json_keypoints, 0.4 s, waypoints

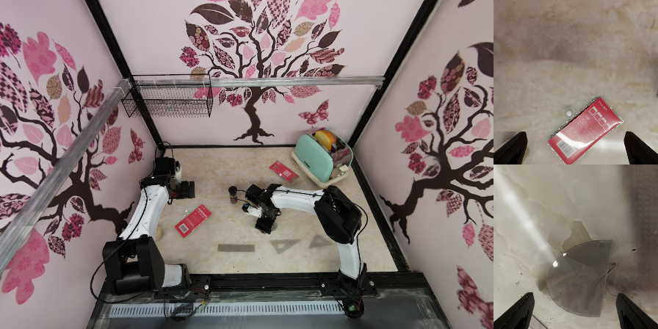R 241 -28 24, -1 -1 -100, 90 -43 0, 77. L 327 338 165, 45 3 -89, 8 -100 1, 92. Camera -129 64 881, 64 -1 -76, -2 -100 -1
{"right": {"points": [242.5, -26.4, 144.0, 197.6, -6.7, 24.2, 285.1, -48.8, 23.9]}, "left": {"points": [272.8, 334.4, 271.9, 331.4, 282.1, 165.3, 322.7, 393.7, 164.5]}}

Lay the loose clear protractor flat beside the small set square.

{"right": {"points": [241.1, -27.5, 128.4, 195.9, -8.3, 8.5, 285.1, -48.8, 8.4]}, "left": {"points": [273.0, 334.4, 272.1, 331.7, 282.1, 165.5, 323.0, 393.7, 164.8]}}
